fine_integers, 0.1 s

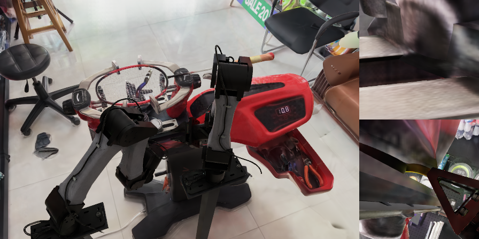R 213 -170 913, 49 74 -45, -86 36 -36, 28. L 260 -54 843, 91 -18 -36, -19 -98 0, 29. Camera -367 23 1752, 59 -22 -77, -35 -94 0
21294,-16983,91296,-13236,15791,3546,2762,26037,-5428,84349,24958,-2462,17068,2858

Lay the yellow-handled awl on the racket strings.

21301,-16978,91306,-13235,15783,3546,2736,26102,-4918,84335,25140,-2329,17360,1698
